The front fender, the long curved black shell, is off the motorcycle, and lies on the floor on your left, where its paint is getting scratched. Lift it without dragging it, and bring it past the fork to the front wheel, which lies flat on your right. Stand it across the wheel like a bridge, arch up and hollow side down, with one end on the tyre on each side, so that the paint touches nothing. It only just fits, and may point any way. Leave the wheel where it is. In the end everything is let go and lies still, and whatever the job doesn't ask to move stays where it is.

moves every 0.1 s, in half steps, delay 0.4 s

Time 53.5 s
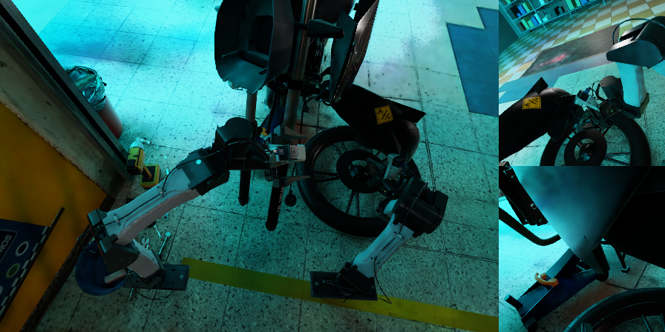C561 R606720381459502591589521540000 L534639335597520514504544410092

R500494500 L538520538548484528500
R502494499 L531518535542486525500
R502494499 L523516533535488521500
R500494500 L517512530530492520500
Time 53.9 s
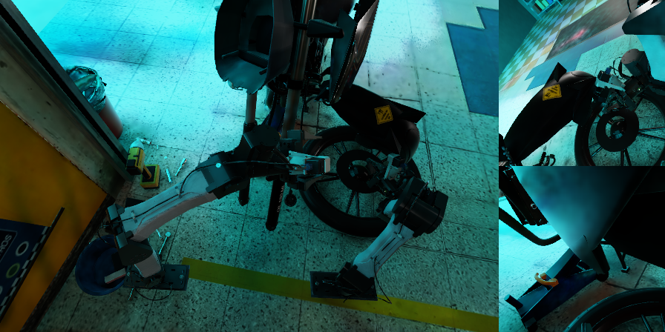C561 R606720381459502591589521540000 L543643338591528530506563422092

R500494500 L514510524526496517500
R500494500 L514508520522498515500
R500494500 L513510515520500514500
R502494499 L510508513514502513500
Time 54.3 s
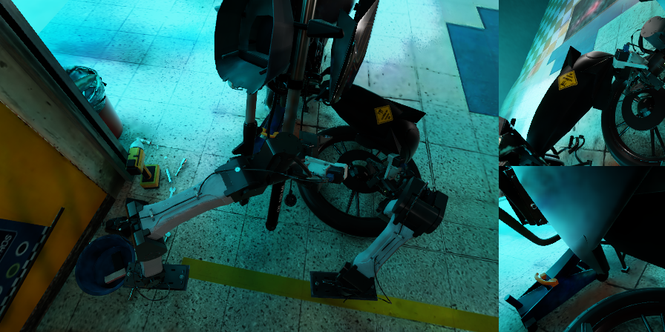C561 R606720381459502591589521540000 L548646341584532544505576435092

R500494500 L510508513514502513500
R500494500 L512508514514502513500
R502494499 L513510511514504513500
R500494500 L510510510510506510500
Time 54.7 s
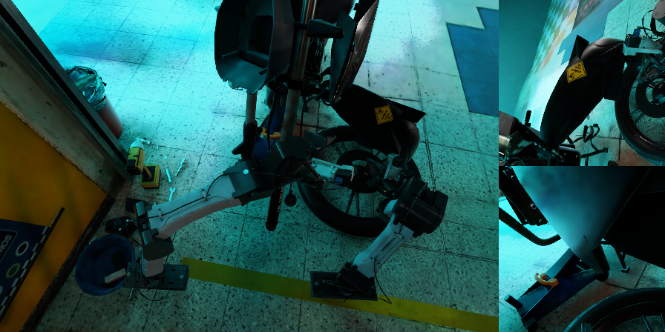C561 R606720381459502591589521540000 L550647343580532551503582443092

R500494500 L505508509507506508500
R500494500 L504504507506508506500
R502494499 L503502505506508506500
R502494499 L505502504504510507500
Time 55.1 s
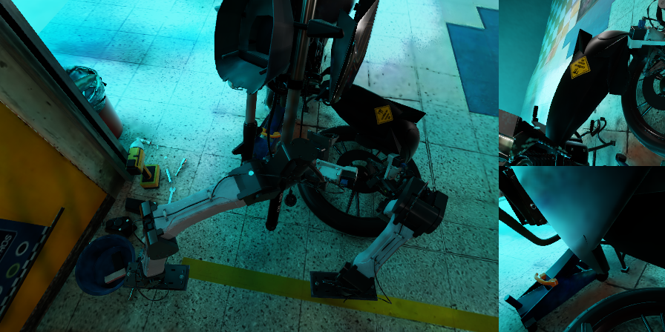C561 R606720381459502591589521540000 L552648344577533554502585447092

R500496500 L505502504503510505500
R500496500 L506502503503510505500
R500496500 L506506503503510505500
L506506503503510505500
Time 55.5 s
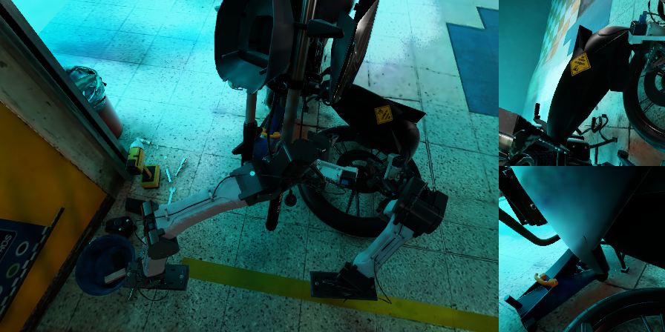C561 R606720381459502591589521540000 L552648345576533556502585448092

L506506503503510505500
L506506503503510505500
L505506504503510505500
L506506503503510505500
L506506503503510505500
L506506503503510505500
L506506503503510505500
L506506503503510505500
L505506504503510505500
L504504500502508503500
hold
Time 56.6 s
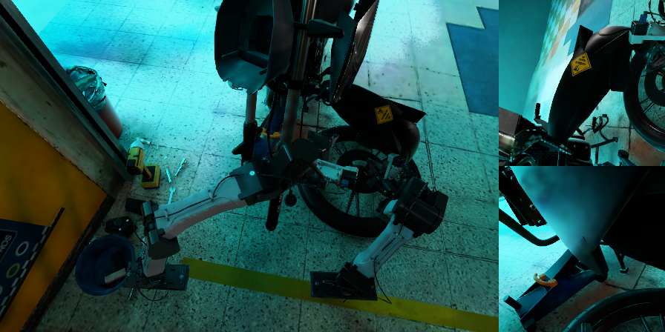C561 R606720381459502591590521539000 L552647345576533556502585448092

hold
hold
hold
L499500505
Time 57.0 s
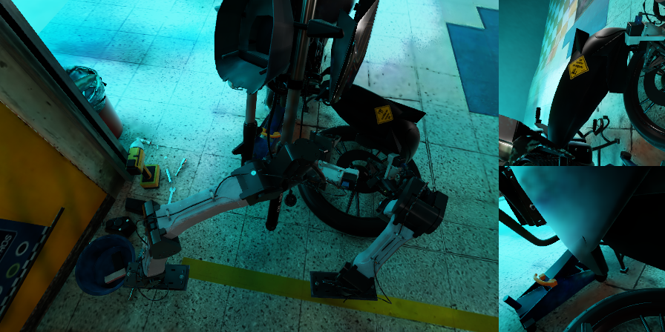C561 R606720381460502591590521539000 L553648344577534554498586449092

L499500505
L498500504
hold
hold
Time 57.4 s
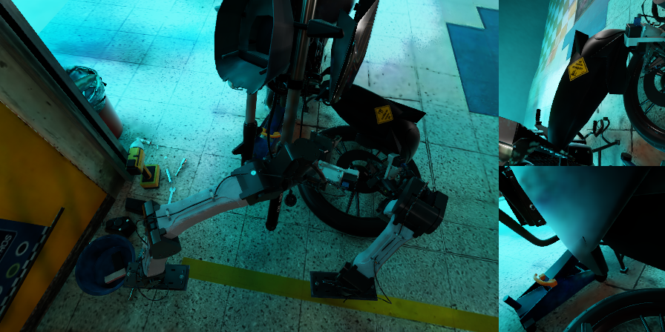C561 R606720381460502591590521539000 L553648344578534553498586449092

R501502497500500500540
R500504496500500500540
R501506495500500500528
R501510493500500500507
R502512492
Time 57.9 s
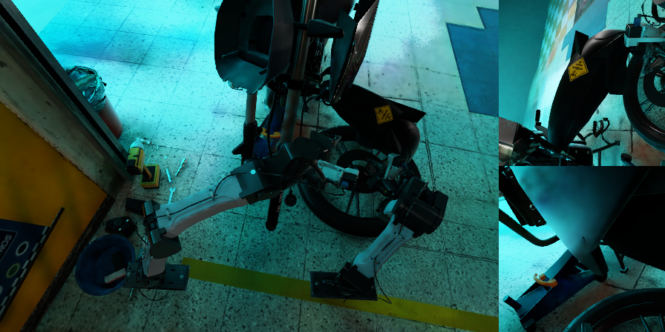C561 R606720381460502591590521539009 L553648345578534553497586449092

R502516492
R502518492
R502520492
R502520492
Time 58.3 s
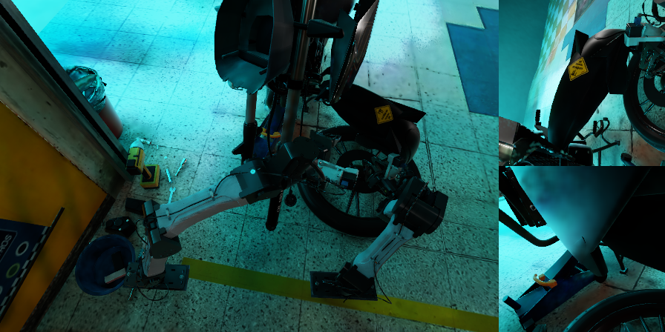C561 R606719381460502591590520539046 L553648345578534553497586449092

R505520493
R505520493
R503520494
R503520494
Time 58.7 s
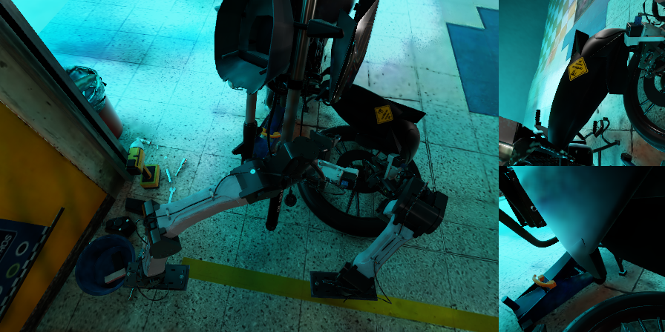C561 R606719381460501591590518540046 L553648345578534553497586449092

R505520493
R503520494
R503520494
R505520493
R505520493
R503520494
R503520494
R505520493
R505520493
R503520494
R503520494
R505520493
R505520493
R503520494
R503520494
R505520493
R505520493
R503520494
R503520494
R505520493
R505520493
R503520494
R503520494
R505520493
R503520494
R503520494
R505520493
R505520493
R503520494
R503520494
R505520493
R505520493
R503520494
R503520494
R505520493
R505520493
R503520494
R503520494
R503520494
R505520493
R505520493
R503520494
R503520494
R503520494
R505520493
R504520495
R504520495
R504518495
R504518495
R502518496
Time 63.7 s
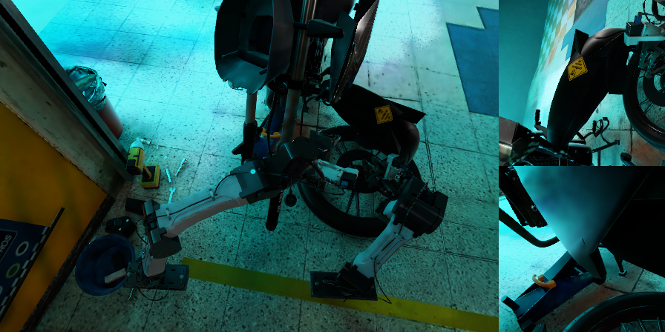C561 R606719381460501591590518540046 L553648345578534553497586449092

R502518496
R504518495
R504518495
R504518495
R502522496
R501524495
R498528497
R498530497496500505500
R498530497496500505500
R500530496494500506500
R501526497494500506500
R501524497494500506500
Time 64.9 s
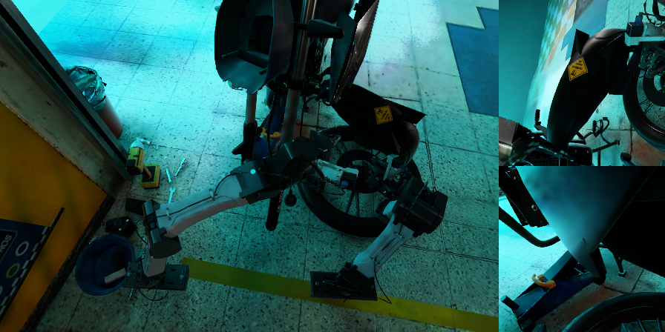C561 R606719381460501591590517540046 L553648345578534553497586449092

R501522497494500506500
R501520497494500506500
R501520497494500506500
R501520497494500506500
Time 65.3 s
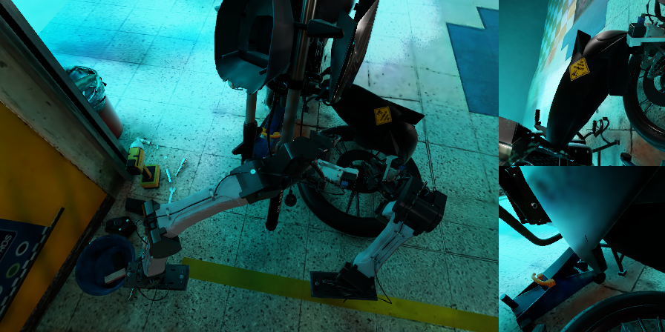C561 R606721380460501591590517540046 L553648345578534553497586449092

R501520497494500506500
R501520497494500506500
R501518497496500505500
R501512497
R500506500
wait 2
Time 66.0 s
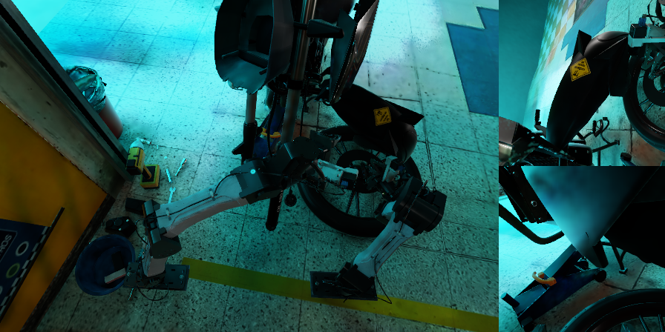C561 R606722380459501591590518540046 L553648345578534553497586449092

hold
hold
hold
hold
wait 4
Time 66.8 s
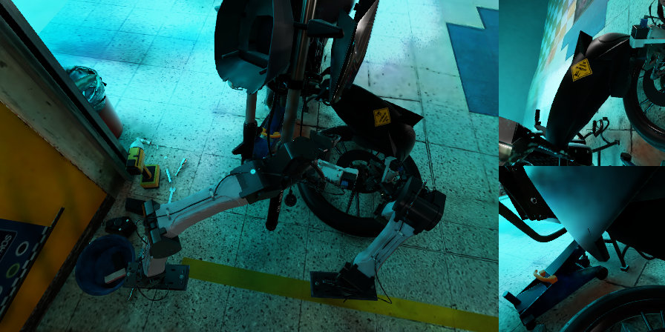C561 R606723380459502591590520540046 L553648345578534553497586449092

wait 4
R498502501501500497500
R496506505501500495500
R494510506503500494500
R492512509506500490500
R490510510507500489500
R491516512504500491500
R494520513502500492500
R508510518504506491500
R512508521505506488500
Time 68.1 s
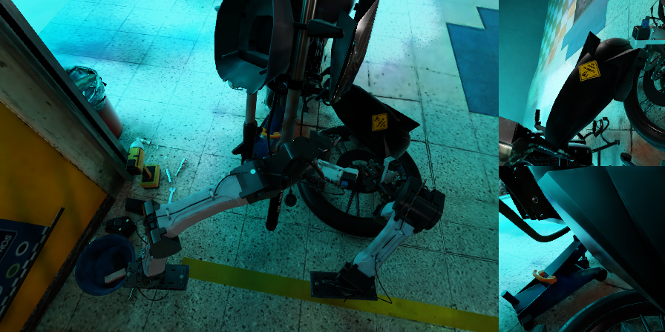C561 R605724380458500591590516541046 L553648345578534553497586449092

R511506524505506488500
R511504524506506487500
R509504525506506487500
R510504522504506491500
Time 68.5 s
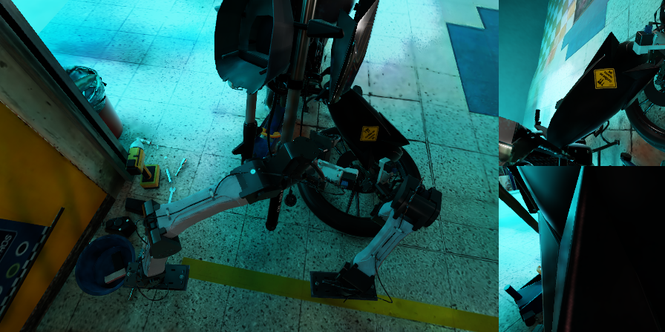C561 R602726380455500589589513544046 L553648345578534553497586449092

R511500519503506494500
R513500518503506494500
R510498517502506496500
R510498517502506496500
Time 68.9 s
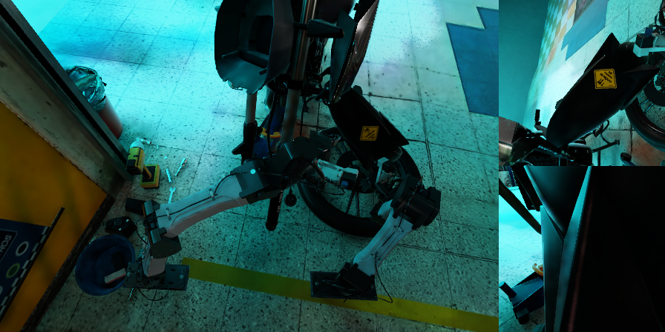C561 R602727381455501589589509545046 L553648345578534553497586449092

R510500517502506496500
R510498517502506496500
R509498516502506496500
R511498515502506496500
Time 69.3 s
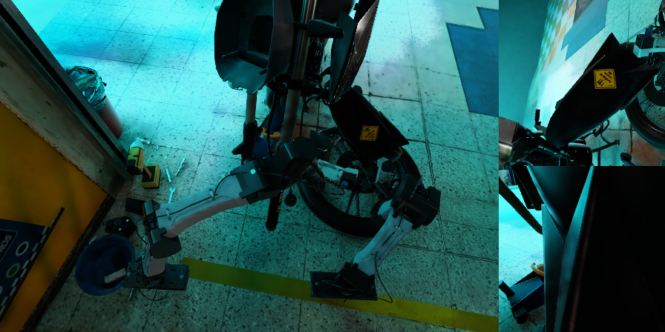C561 R602727382455501589589508545046 L553648345578534553497586449092

R511498515502506496500
R511498515502506496500
R511498515502506496500
R511498515502506496500
R508498514502506496500
R506498510
R501500506
R500498504
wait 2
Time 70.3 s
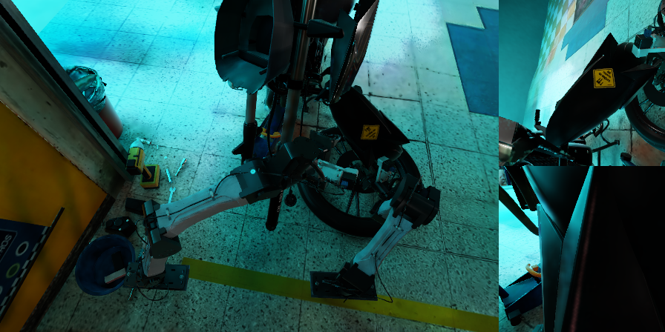C561 R603727383457500590590506543046 L553648345578534553497586449092

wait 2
R497500502498498501500
R493502499
R489504497497498502500
R486504496
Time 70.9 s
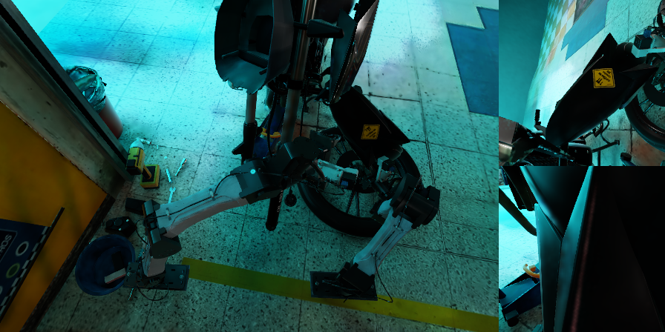C561 R604727384458500591591506542046 L553648345578534553497586449092

R484506496495498503500
R483506494495498503500
R482506492495498503500
R482504489495498503500
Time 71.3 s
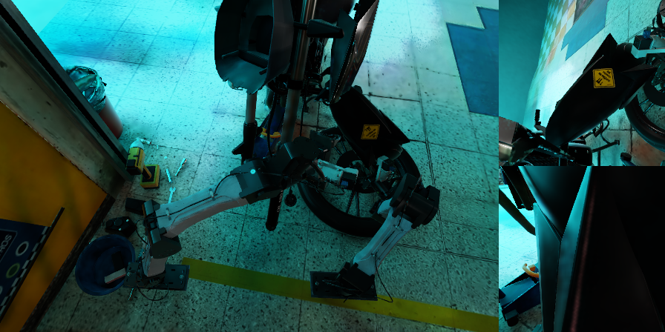C561 R604727384458501591591507542046 L553648345578534553497586449092

R479504487493498504500
R478504485493496504500
R482500485495498503500
R489492488
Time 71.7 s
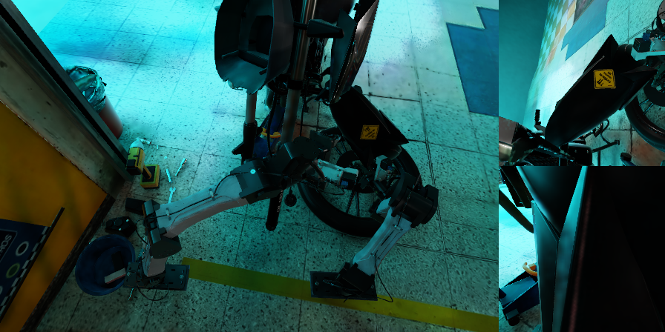C561 R603728385459502591591508541046 L553648345578534553497586449092

R490490487
R493490488
R492490486
R492490486
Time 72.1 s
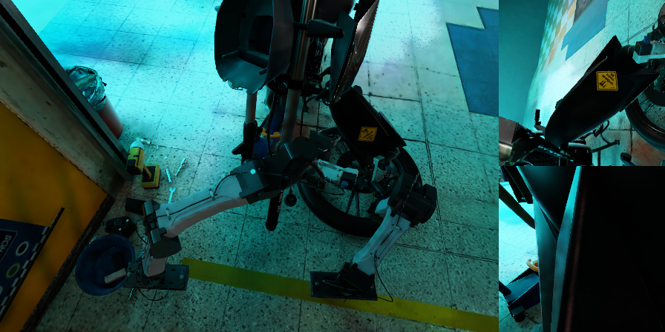C561 R601730384458504591590511541046 L553648345578534553497586449092

R492490486
R493490488
R492490486
R494486490
R493486492
R493484492
R495484491
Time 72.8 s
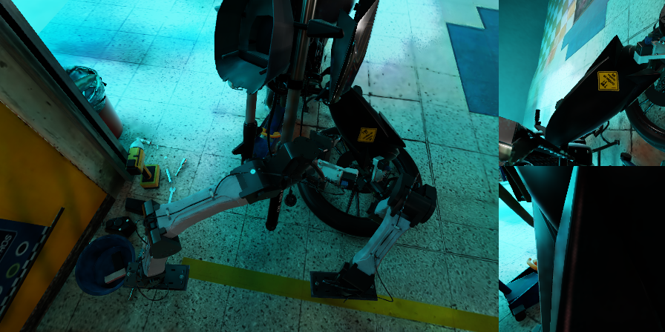C561 R601731384459505591591512541046 L553648345578534553497586449092

R495484491
R495484491
R495484491
R495484491
R494484494
R495484496504496500500
R496486498504496500500
R496486498504496500500
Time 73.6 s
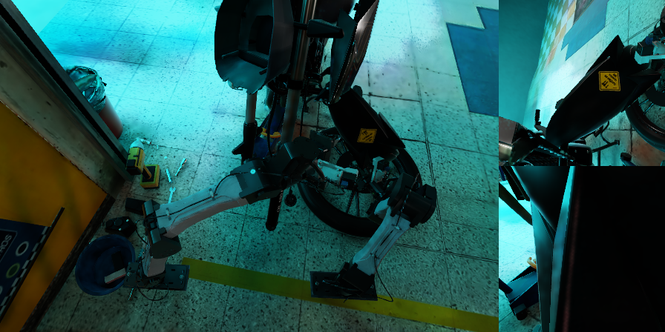C561 R601731384459506591591513540046 L553648345578534553497586449092

R496486498503496498500
R496486498503496498500
R496486498503496498500
R496486498505496497500
R496486498505496497500
R496488498505496497500
R496488498505496497500
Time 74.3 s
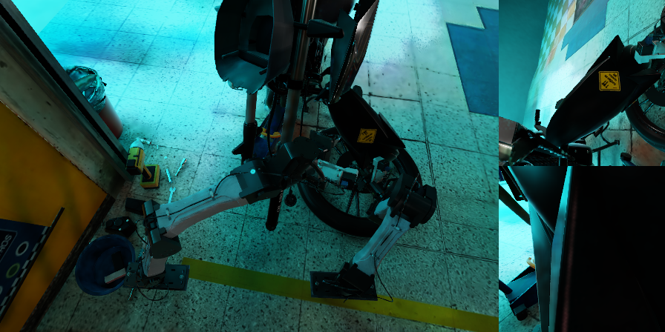C561 R601731383460506591591513539046 L553648345578534553497586449092

R496488498503496498500
R496488498503496498500
R496488498505496497500
R496486498505496497500
R500478496507496496500
R501468493510496494500
R504458491511496491495
R506452490513496490495
R507450489514496488494
R507454489512496489500
R505458488512496489495
R505458488512496489500
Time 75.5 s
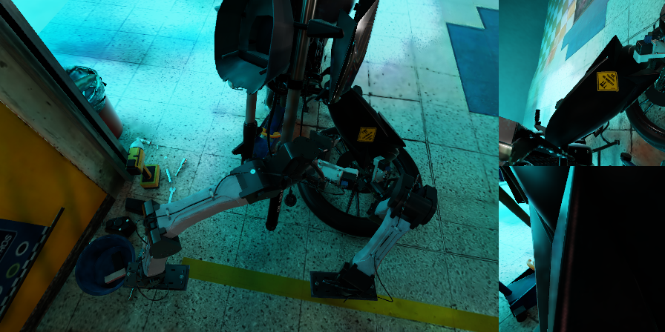C561 R601728383460505592591512539043 L553648345578534553497586449092

R500470488508496491500
R500478491508494493500
R498488492506494494500
R499490494504494495500
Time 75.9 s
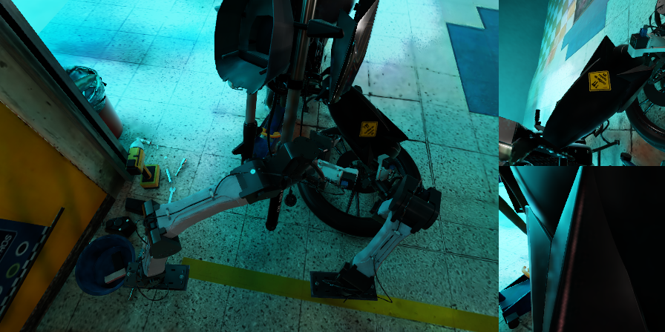C561 R603722382461502592592506538037 L553648345578534553497586449092

R499490494504494495500
R499490494504494495500
R499490494504494495500
R499490494505494497500
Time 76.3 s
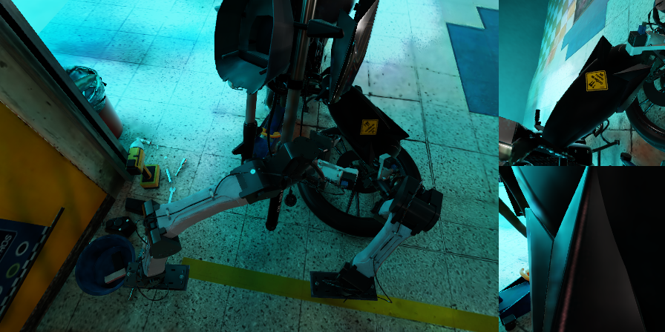C561 R603720382462502592592504538036 L553648345578534553497586449092

R497490495505494497500
R497490495503494498500
R499492494503494498500
R499490494503494498500
R499490494503494498500
R497490495503494498500
R499490494503494498500
R499490494503496498500
R499490494505496497500
R499490494503494498500
R499492494503494498500
R497492495503496498500
R497492495503496498500
R499492494503496498500
R499492494503496498500
R499492494503496498500
R499492494503494498500
R503484494503494498500
R507476496503492498500
R513468499503492498500
R515464503505492497500
R519458505506492494500
R521454509506492494500
R524450509509492492500
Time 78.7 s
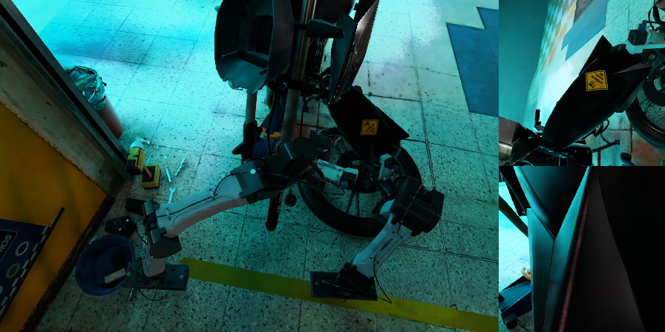C561 R603720381460502592592504540036 L553648345578534553497586449092

R525446511511492491500
R522448510511492491500
R520446511511492491500
R519448510509490492500
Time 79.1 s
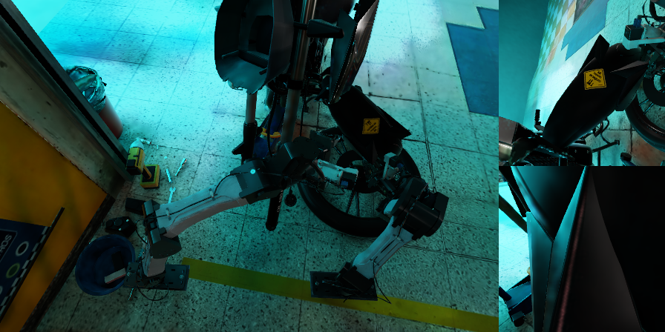C561 R606718381458503591591507542036 L553648345578534553497586449092

R519448510508490493500
R514456508509492492500
R508462507509494492500
R505470504509494492500
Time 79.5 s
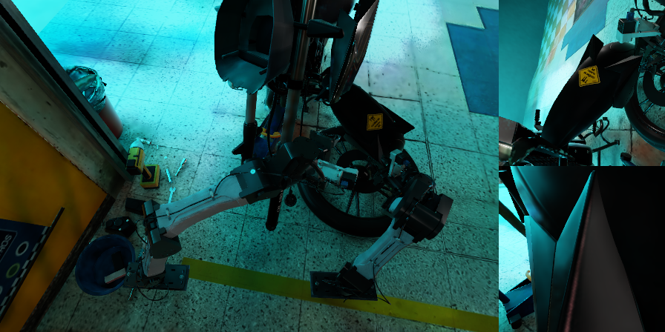C561 R609714381457502590590506543036 L553648345578534553497586449092

R505470504508494493500
R505470504508494493500
R503470505509494492500
R504470507509496492500
